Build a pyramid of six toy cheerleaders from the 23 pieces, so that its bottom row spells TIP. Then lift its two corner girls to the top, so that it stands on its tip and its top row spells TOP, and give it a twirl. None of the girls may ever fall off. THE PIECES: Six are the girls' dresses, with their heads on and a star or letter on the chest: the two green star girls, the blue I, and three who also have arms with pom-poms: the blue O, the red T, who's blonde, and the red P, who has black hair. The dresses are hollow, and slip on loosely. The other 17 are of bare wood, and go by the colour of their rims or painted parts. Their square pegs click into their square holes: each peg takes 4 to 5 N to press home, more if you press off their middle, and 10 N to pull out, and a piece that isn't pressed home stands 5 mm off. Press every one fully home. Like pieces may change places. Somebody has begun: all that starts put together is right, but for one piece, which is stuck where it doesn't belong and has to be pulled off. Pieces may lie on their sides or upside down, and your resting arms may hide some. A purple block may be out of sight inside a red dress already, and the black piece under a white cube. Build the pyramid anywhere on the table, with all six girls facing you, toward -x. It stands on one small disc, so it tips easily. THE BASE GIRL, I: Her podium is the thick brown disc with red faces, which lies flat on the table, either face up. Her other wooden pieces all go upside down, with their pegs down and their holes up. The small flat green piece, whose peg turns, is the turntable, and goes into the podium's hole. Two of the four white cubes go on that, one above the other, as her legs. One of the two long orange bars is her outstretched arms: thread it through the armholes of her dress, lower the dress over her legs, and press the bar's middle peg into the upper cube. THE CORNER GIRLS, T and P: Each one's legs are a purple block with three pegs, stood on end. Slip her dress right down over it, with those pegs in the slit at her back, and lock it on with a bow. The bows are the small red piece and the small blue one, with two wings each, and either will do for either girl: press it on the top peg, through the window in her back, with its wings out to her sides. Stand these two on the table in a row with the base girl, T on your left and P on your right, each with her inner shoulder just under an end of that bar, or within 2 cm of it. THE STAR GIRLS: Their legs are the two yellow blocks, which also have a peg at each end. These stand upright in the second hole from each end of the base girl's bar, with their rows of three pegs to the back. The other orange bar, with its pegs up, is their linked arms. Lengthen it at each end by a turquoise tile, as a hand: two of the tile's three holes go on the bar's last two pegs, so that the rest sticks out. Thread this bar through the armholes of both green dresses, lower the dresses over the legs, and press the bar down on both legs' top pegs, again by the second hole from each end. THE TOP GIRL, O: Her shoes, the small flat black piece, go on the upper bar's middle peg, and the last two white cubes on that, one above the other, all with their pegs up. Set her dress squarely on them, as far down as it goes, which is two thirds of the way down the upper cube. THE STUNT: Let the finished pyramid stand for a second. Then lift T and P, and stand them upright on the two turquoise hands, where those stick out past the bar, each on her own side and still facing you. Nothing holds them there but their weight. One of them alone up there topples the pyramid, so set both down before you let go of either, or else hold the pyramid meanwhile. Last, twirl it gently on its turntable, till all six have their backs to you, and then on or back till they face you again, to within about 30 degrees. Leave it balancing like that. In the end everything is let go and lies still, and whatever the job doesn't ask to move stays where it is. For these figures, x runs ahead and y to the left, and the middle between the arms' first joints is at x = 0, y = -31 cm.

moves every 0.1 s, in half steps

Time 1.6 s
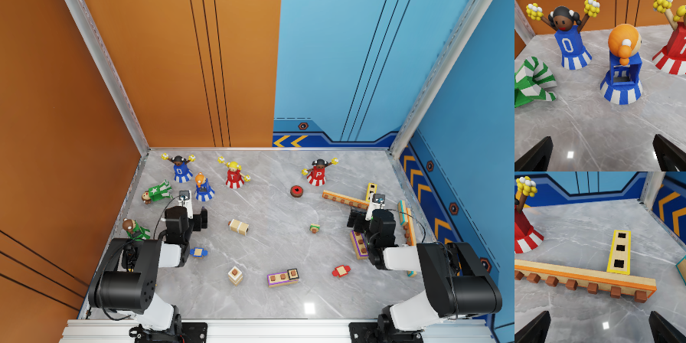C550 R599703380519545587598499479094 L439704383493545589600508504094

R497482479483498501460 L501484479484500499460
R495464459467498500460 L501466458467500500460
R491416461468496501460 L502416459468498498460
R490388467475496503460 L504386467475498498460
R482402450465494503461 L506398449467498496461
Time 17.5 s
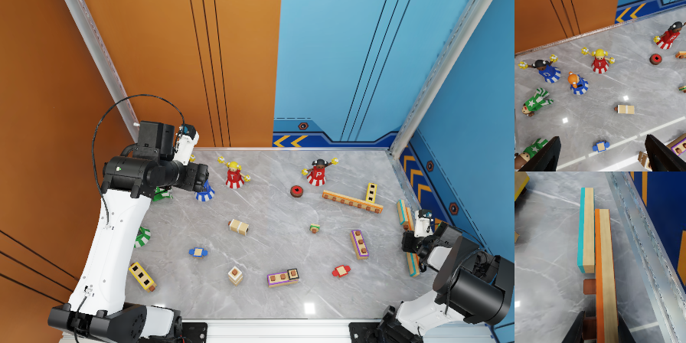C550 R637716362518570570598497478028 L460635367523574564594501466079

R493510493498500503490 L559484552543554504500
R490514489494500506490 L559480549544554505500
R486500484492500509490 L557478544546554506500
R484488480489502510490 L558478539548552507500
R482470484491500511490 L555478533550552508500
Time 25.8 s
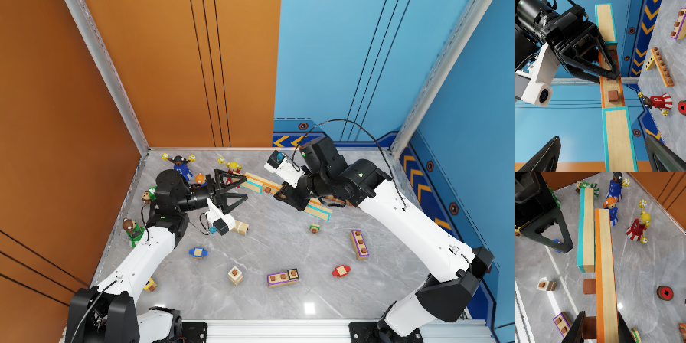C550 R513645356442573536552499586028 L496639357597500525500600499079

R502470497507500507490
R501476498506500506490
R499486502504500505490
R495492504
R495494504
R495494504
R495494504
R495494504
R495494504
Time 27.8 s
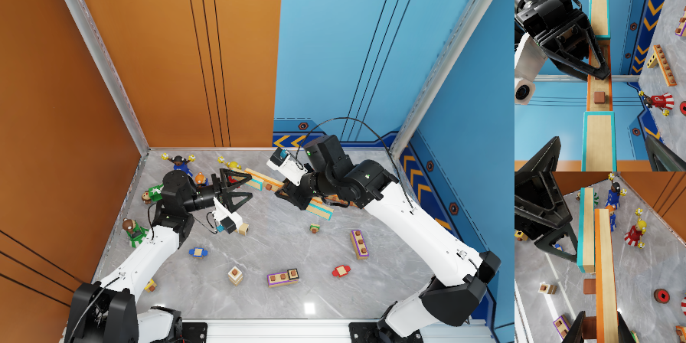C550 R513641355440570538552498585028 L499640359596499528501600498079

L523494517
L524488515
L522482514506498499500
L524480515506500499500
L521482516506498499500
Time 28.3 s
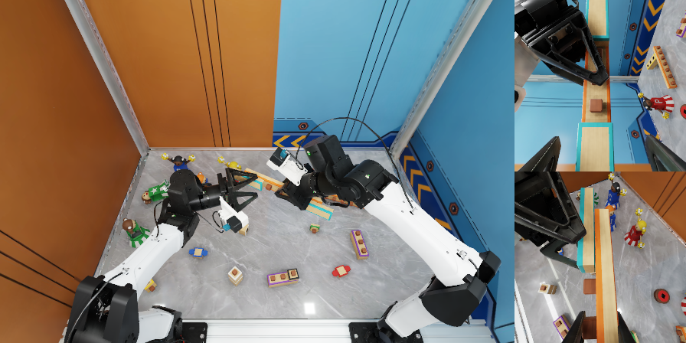C550 R513641355440570538552498585028 L503641360596500528501600497079

L520488513506500499500
L522490510
L520488510
L515484510506502499500
L510482511506500499500
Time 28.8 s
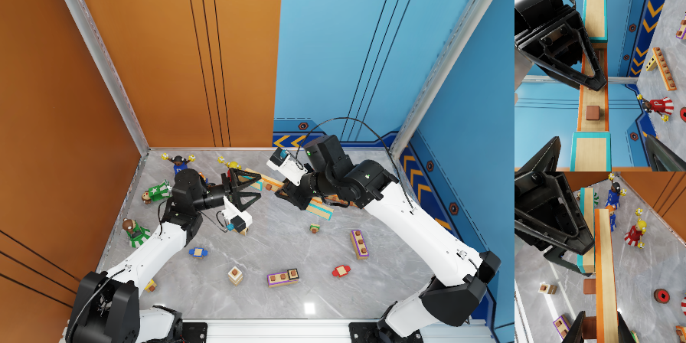C550 R513641355440570538552498585028 L505641360596500528501600496079

L508482510508500498500
L508486510506500499500
L508486510506500499500
L508486510
L508486510
L508486510
L508486510506500499500
L506488506
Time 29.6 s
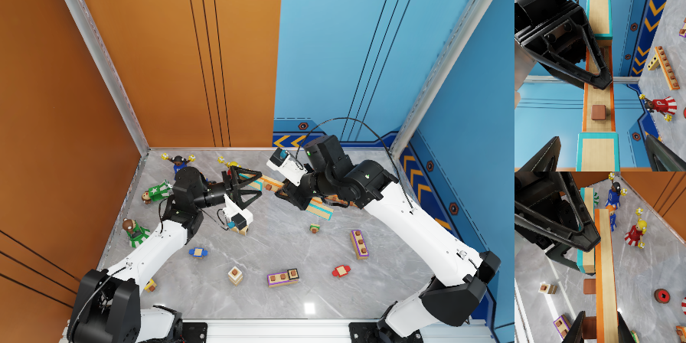C550 R513641355440570538552498586028 L506640361596500528501600497079

L503492502
L502496501
L502496501
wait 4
L502498501503500499460
L500498500503500499460
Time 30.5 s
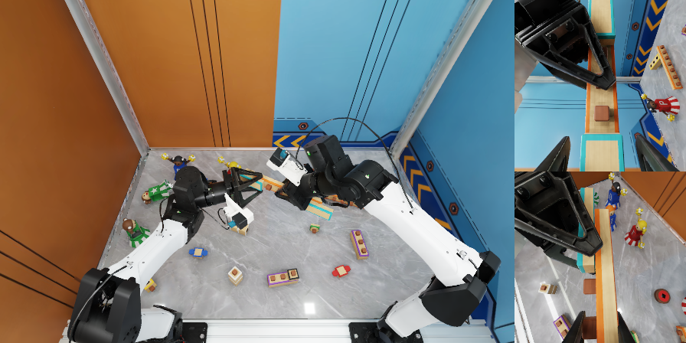C550 R513641355440570538552498586028 L506639362596499528501600498051

L500498500502500501460
L500500500500500500460
L500500500500500500468
L500500500500500500469
R499500502500500500532 L500500500500500500469
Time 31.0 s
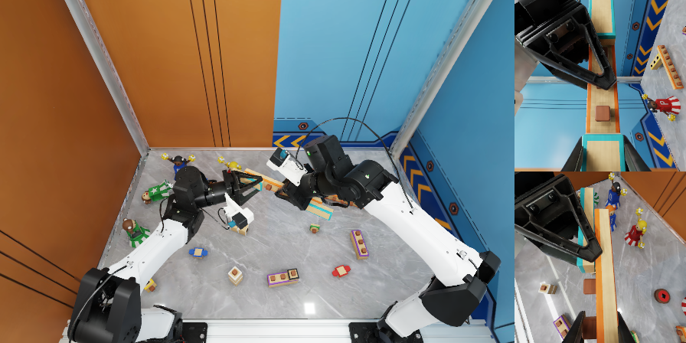C550 R513641355440570538552498586030 L506639362596499528501600499032

R499500502500500500532
R503504499498500499526
R506510494
R520500484494500494500
R532490475493500493500
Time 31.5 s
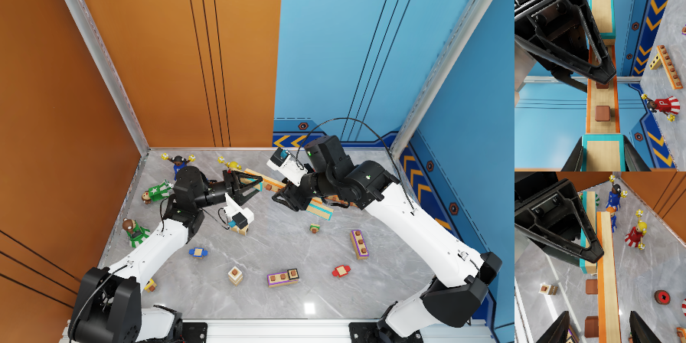C550 R513641355439570538551498586058 L506640362596499528501600498032

R543478470493500493500
R549466467494500494500
R553464465494500494500
R556468464492500490500
R548454476497500493500
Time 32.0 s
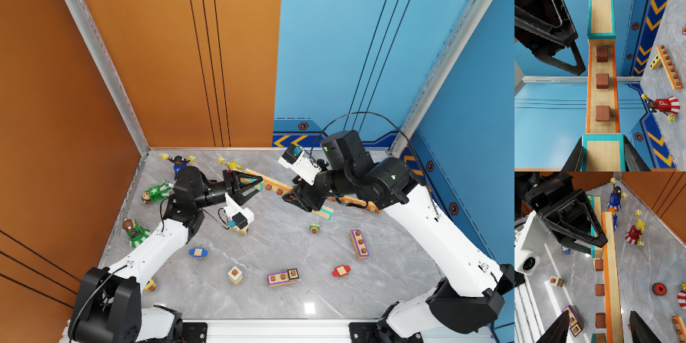C550 R519633350438569538551499586058 L506640362596499528501600498032

R539438487500500496500
R528458494
R515496498495500492500
R510536499487500487500
R507544504485500486500
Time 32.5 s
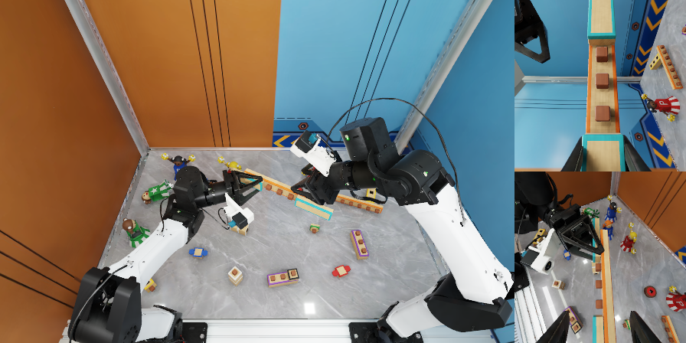C550 R523620348436565541552497586058 L506640362596499528501600498032

R506540506489500488500
R506538506489500488500
R507534507490500489500
R507532507490500489500
R507532507491502487500
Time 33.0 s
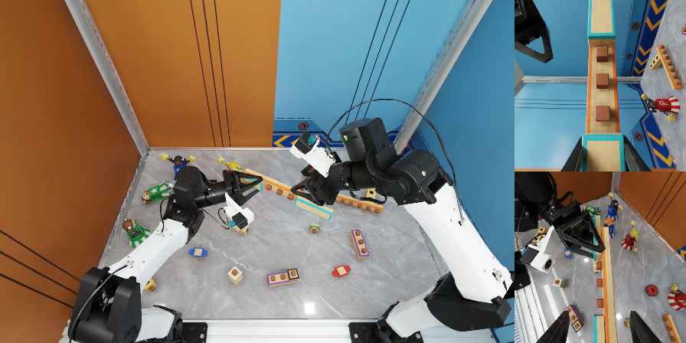C550 R523621347436565540551498586058 L506640362596499528501600498032

R506532506491502487500
R505530508493500488500
R506530509492502490500
R506530509492502490500
R505530508492502490500
R505530508493502488500
R505530508492502490500
R506530509492502490500
R506530509493502488500
R505530508493502488500
R506530509492502490500
R506530509492502490500
R506530509492502490500
R505530508493502488500
R505530508492502490500
R506530509492502490500
R506530509492502490500 L507518504483498501490
R505530508492502490500 L512536510466496502490
R505530508492502490500 L520556513451496502490
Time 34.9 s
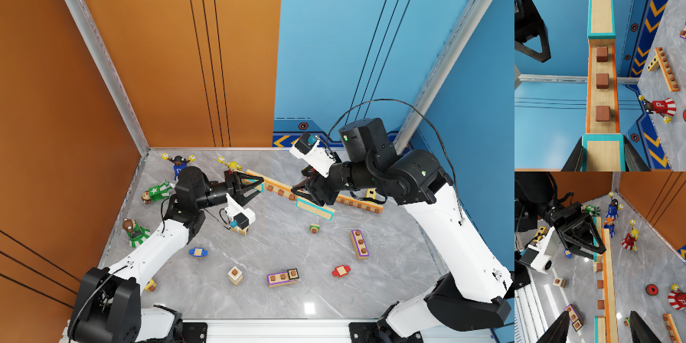C550 R523621347436566540551498586058 L507641362596501528501600493032

R505530508492502490500 L524570518441494503490
R505530508492502490500 L528582520435494506490
R505530508492502490500 L529590518432492506490
R505528508492500490500 L527592513431492508490
R506524506494500491500 L528592508431492508490
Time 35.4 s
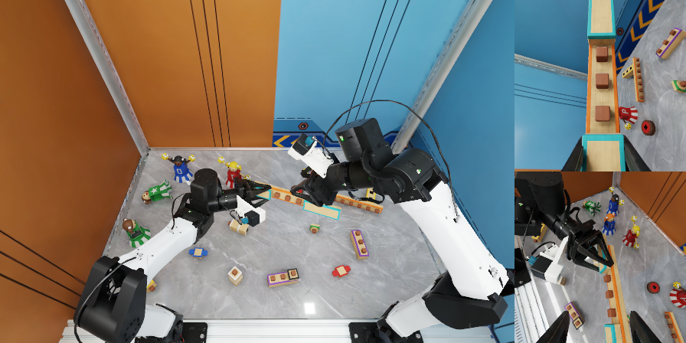C550 R523624348438568538551499586058 L513654363595514529499591459032

R507514504497500493500 L526594504432492509490
R506504502 L525594502434490510490
R504500500 L522592495436490511490
R504500500 L521590492439490511490
R504500500 L519588489440490512490
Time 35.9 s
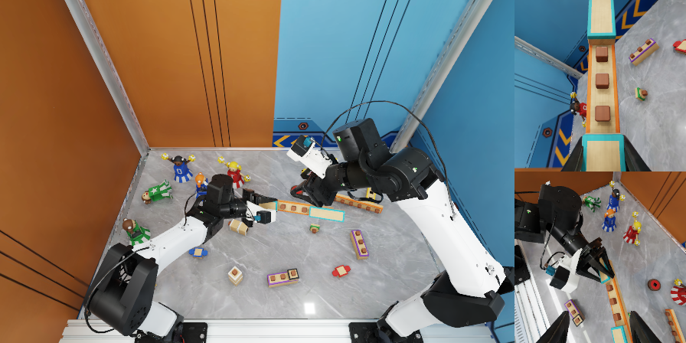C550 R523625348439570537551499586058 L518670361592530526496571430032

R503498502 L519590486441488515490
R503498502 L516590482443488516490
R503498502 L516590479442488517490
R503498502 L513590475443488518490
R503498502 L510592473443486518490
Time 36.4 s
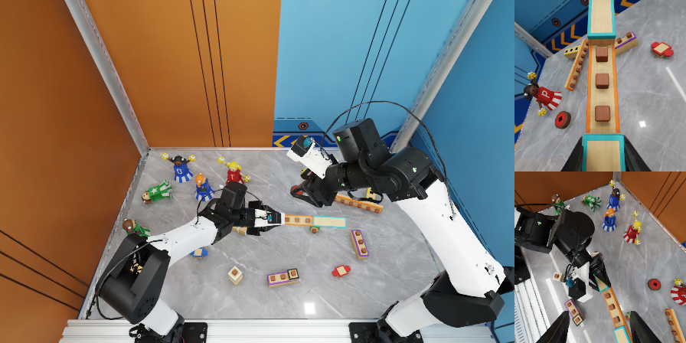C550 R523625348439570537551499586058 L521683357587545520496548412032

R503498502 L507592467444486521490
R503496502 L505592463446486522490
R503496502 L501590461447484523490
R503498502 L500586460450484523490
R503496502 L498566470460488517490
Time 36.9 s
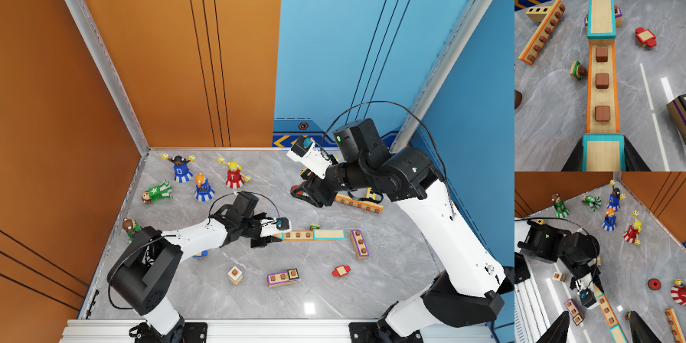C550 R523626348439570537551499586058 L522699349577563511500518402032

R503496502 L500560474467490515490
R503496502 L502554475471492512490
R503496502 L502548478476494511490
R503496502 L505546482481498507490
R503496502 L505542489488500504490
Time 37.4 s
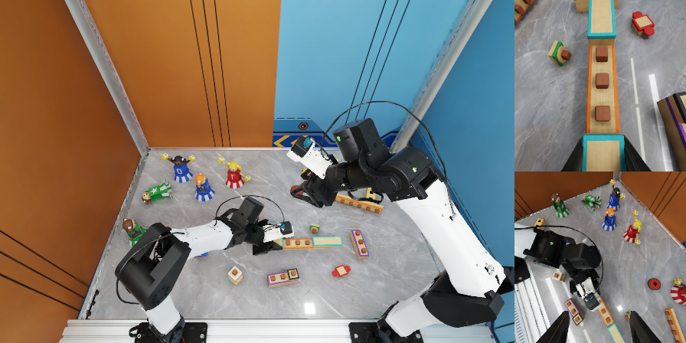C550 R523626348439570537551499586058 L522706346572569507503507400032

R503496502 L505540492492502502490
R501496503 L507532493493502500490
R501496503 L504530490494504498490
R499496502 L499532490493504500490
R502496501 L497538486492504502490
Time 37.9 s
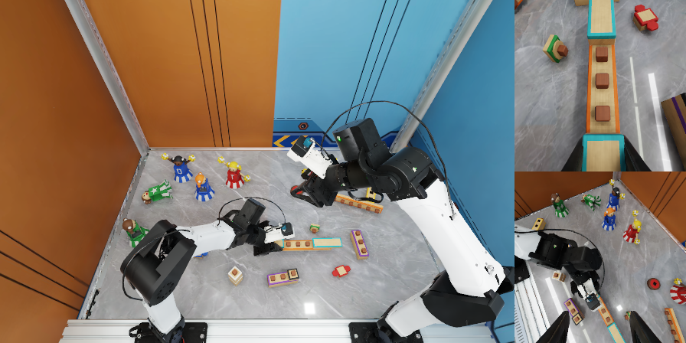C550 R524626348439570537551499586058 L523709346572570506503506400032

R502496501 L496540483489504502490
R500496500 L496536483490504501490
R500496500 L496530483492504502490
R502496501 L496526483493504500490
R502496501 L496526483493504500490
R502496501 L496526483493504500490
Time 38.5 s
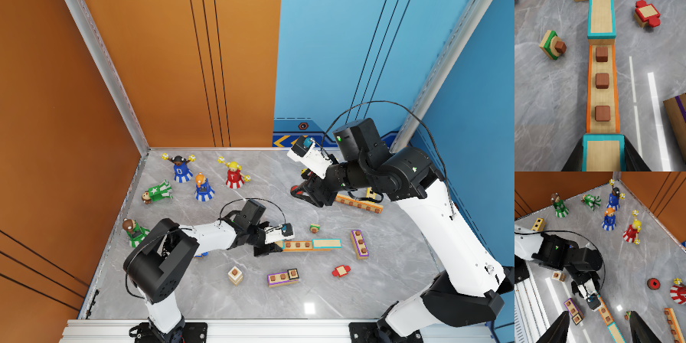C550 R524626348439570537551499586058 L523710346571570506503505400032

R500496500 L495526482493504500490
R500496500 L495528482492504502490
R502496501 L495528482492504502490
R500496500 L495526482492504502490
R500496500 L495528482492504502490
R500496500 L495528482492504502490
R500496500 L495528482492504502490
R502496501 L495528482492502502490
R500496500 L495528482492504502490
L495524485493504500490
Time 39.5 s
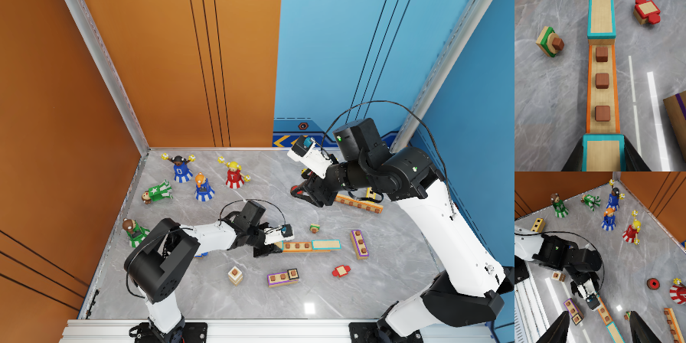C550 R524626348439570537551499586058 L522711346571570506503505400032

L497518486493504500490
L499516487494502498490
L499516487494504498490
L497516486494504498490
L497516486493504500490
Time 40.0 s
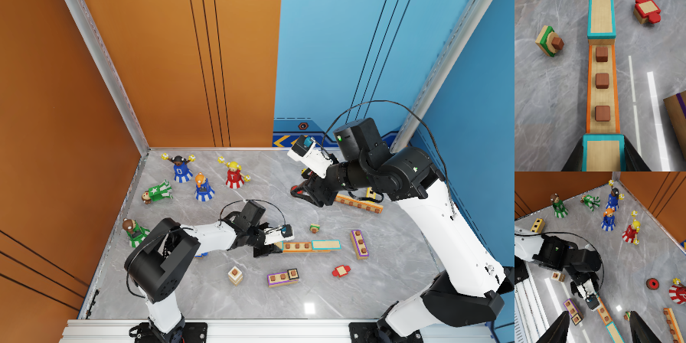C550 R524625348440570538551498586058 L522712346571570506503505400032

L500516486493504500490
L500516486493504500490
L499516487493504500490
L497516486493502500490
L497516486493502500490
L500520486494504498490
L500524486492504497490
L501530484492506497490
L500534481492506497490
L500528481492506497490
L498524480492506497490
